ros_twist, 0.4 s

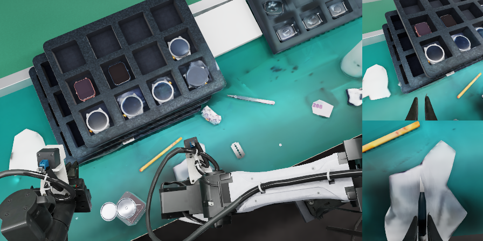R 150 8 34, 28 -3 -96, -12 -99 0, 11. L 275 242 166, 73 -32 -60, -39 -92 3, 7. Camera 100 77 851, 25 -11 -96, -41 -91 0

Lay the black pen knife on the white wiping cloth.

right_twist: {linear: {x: -0.001, y: -0.001, z: 0.000}, angular: {x: 0.00, y: 0.01, z: 0.00}}
right_gripper: {position: 0.005}
left_twist: {linear: {x: -0.094, y: 0.062, z: -0.035}, angular: {x: -0.06, y: -0.17, z: -0.22}}
left_gripper: {position: 0.000}
